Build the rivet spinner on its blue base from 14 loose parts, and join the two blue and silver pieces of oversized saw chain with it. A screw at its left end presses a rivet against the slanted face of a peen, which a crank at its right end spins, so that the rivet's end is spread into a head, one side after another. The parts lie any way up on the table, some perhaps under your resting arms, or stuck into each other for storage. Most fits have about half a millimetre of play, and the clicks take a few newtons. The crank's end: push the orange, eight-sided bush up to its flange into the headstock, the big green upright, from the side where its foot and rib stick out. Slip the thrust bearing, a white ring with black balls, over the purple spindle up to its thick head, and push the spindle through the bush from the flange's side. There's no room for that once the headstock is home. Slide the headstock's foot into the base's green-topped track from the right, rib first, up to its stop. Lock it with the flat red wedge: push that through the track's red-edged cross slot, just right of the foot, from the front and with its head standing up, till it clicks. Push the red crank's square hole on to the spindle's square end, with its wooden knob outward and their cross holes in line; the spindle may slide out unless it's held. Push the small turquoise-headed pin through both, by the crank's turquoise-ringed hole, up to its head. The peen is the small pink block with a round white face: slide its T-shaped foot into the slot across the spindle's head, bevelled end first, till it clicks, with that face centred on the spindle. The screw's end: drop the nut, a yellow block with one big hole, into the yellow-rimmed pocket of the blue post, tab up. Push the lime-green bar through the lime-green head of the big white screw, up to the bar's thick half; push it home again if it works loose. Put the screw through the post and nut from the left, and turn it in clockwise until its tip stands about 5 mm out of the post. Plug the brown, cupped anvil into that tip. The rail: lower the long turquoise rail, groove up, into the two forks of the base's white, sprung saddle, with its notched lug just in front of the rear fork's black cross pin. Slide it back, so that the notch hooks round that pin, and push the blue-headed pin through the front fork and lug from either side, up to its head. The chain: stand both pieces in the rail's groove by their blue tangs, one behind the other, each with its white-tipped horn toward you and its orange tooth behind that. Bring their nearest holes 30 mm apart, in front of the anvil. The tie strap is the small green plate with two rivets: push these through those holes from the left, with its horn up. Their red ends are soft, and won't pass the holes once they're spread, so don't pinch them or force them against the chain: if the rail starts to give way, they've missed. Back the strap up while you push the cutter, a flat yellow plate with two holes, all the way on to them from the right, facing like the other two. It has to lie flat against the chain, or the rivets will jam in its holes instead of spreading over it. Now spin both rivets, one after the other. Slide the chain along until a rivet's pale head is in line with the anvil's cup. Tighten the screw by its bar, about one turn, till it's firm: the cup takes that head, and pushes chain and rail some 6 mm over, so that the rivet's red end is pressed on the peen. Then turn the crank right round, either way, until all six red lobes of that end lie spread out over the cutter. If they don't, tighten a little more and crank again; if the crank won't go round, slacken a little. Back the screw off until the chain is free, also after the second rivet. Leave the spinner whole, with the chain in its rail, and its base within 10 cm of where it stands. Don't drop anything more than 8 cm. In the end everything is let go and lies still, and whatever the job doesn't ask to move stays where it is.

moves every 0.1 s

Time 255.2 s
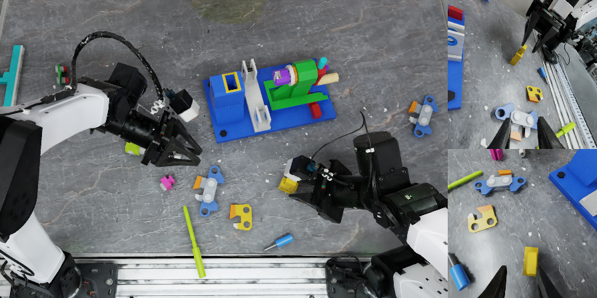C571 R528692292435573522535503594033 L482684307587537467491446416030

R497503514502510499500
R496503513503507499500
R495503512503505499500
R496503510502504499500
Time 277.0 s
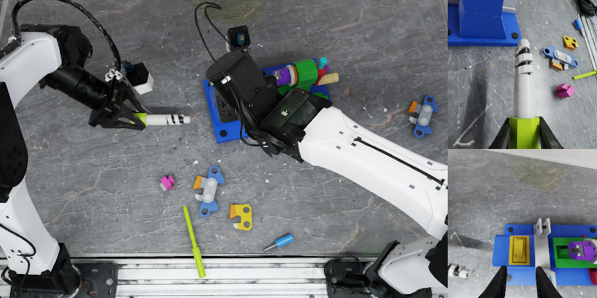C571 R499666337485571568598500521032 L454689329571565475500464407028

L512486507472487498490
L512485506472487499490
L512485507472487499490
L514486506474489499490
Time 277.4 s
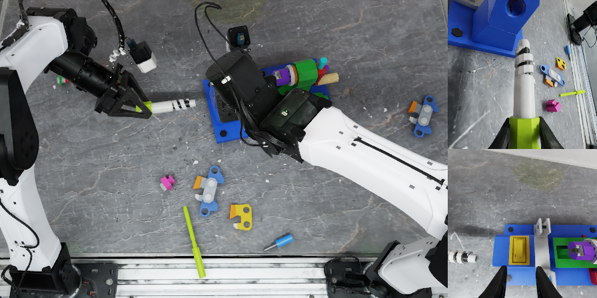C571 R499666337485571568598500521032 L457685333576558469510443418028

L514489505477490499490
L512492502482493499490
L511495500487495499490
L510497500492497500490
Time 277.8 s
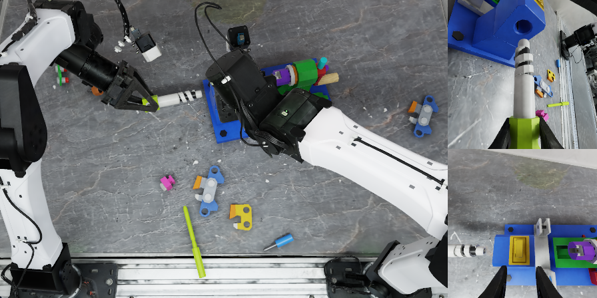C571 R499666337485571568598500521032 L461682334578552467515432429028

L510499501495499500490
L511500502497500500490
L511500504
L509501503
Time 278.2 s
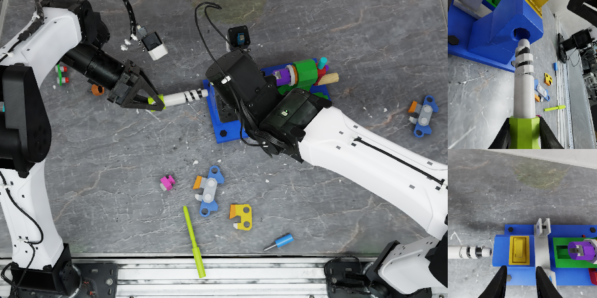C571 R499666337485571568598500521032 L464681334578551465515430430028

L505502503
L503503503
L501504504
L501504504
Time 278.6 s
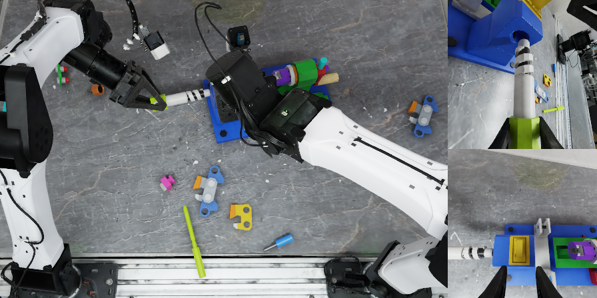C571 R499666337485571568598500521032 L464681334579551465516429431028

L501504503
L501503502
L501501502
hold
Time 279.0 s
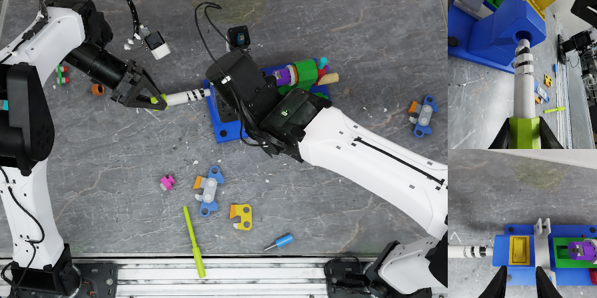C571 R499666337485571568598500521032 L465682335579551465516429431028

hold
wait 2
L502501500
L504501501
L504500501
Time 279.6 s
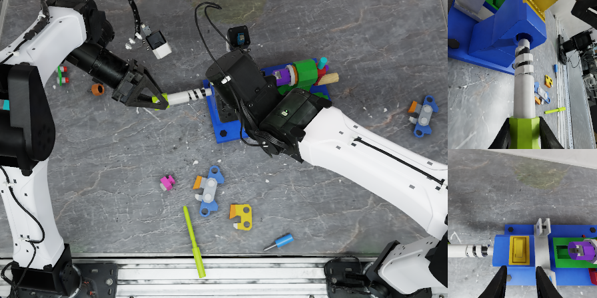C571 R499666337485571568598500521032 L465682335578551465515429431028

L503500501
hold
hold
hold
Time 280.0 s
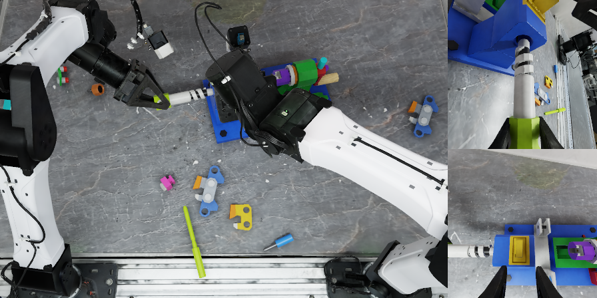C571 R499666337485571568598500521032 L466682335579551465516429431028

hold
L501500501
L503500501
L503500501
L503500500
hold
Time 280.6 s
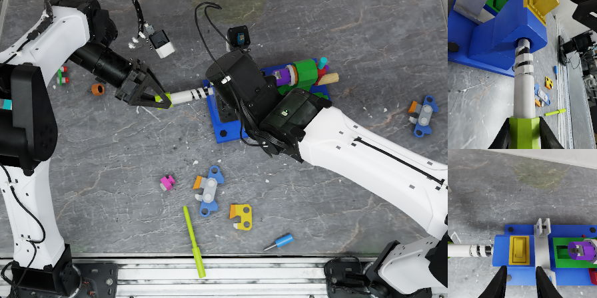C571 R499666337485571568598500521032 L467682336579551465516429431028

hold
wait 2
L503500500500500500508
L506500501
L505500501
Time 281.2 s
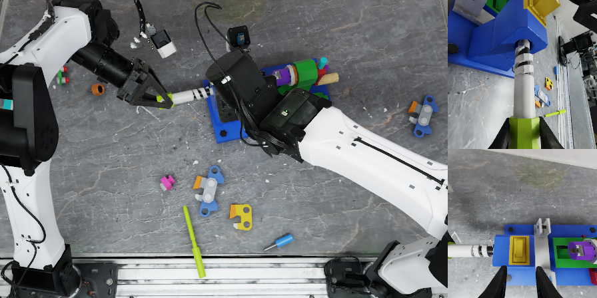C571 R499666337485571568598500521032 L468682336579551465516429431028

L503500501
hold
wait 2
L501500501
L503500501
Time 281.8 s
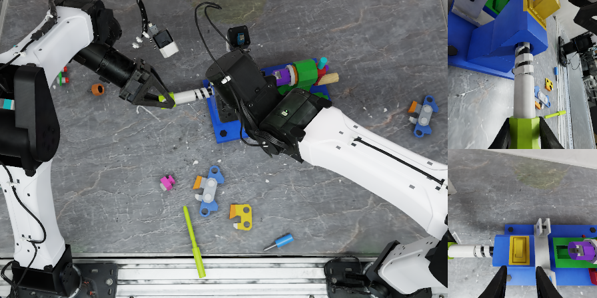C571 R499666337485571568598500521032 L468682336579551465516429431028

L504500501
L506500501
L505500501
L503500501
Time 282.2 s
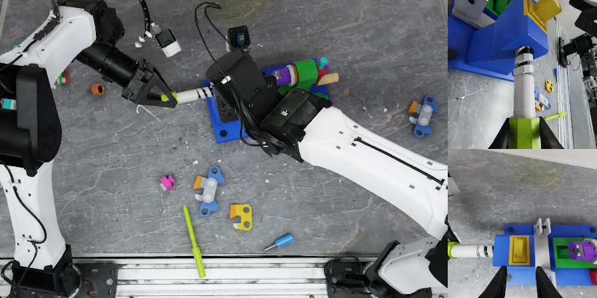C571 R499666337485571568598500521032 L470682336579551465516429431028

hold
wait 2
L503500500
L506500501
L506500501
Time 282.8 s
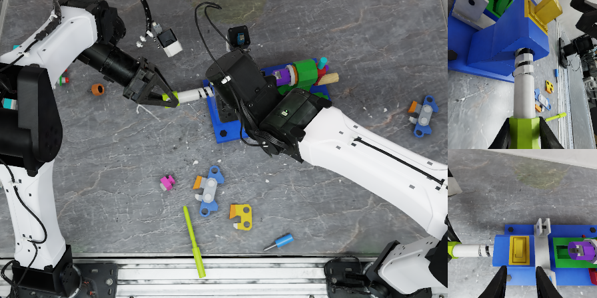C571 R499666337485571568598500521032 L471682336579551465516429431028

L508499501
L508500502
L506500501
L507500501
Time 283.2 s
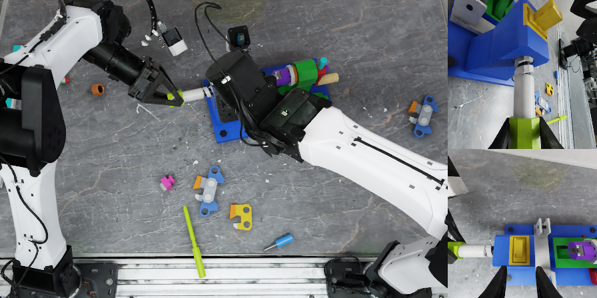C571 R499666337485571568598500521032 L473682337579551465516429431028

L507500501
L507500501
L508500502
L508501502
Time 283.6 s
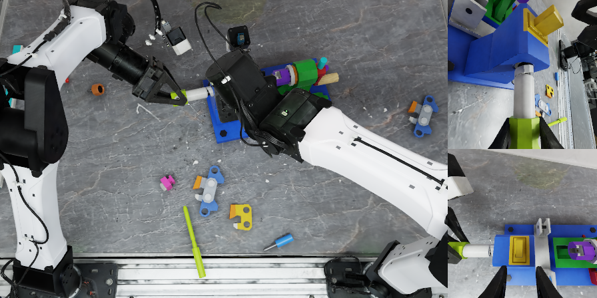C571 R499666337485571568598500521032 L475682337579551465516429431028

L507501501
L504501501
hold
hold
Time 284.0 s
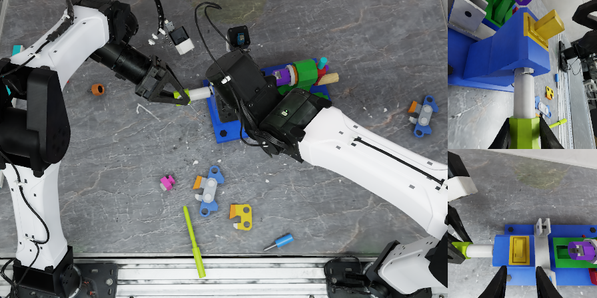C571 R499666337485571568598500521032 L476682338579551465516429432028

hold
L504501501
L507500501
L508500502
L509500502
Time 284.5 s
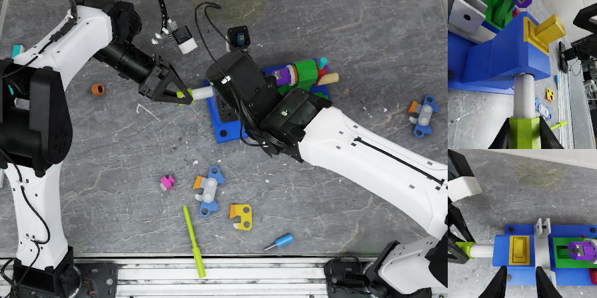C571 R499666337485571568598500521032 L478682338579551465516429431028

L509500502
L508500502
L509500502
L509500502
